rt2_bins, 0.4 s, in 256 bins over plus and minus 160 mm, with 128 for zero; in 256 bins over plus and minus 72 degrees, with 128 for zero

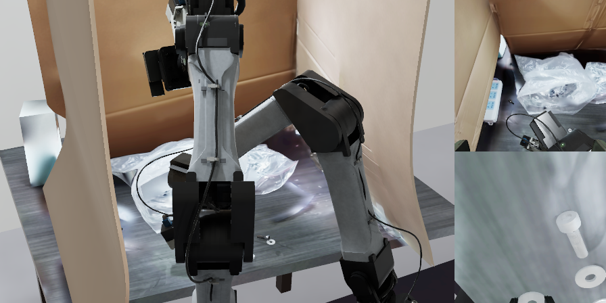R 275 14 13, -1 -3 -100, 90 -43 0, 19. L 269 90 424, 84 -2 -54, -3 -100 0, 92. Camera -669 438 844, 79 -37 -49, -42 -91 0

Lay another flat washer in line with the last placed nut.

0 128 128 128 128 128 128 219 128 128 128 128 128 128 0
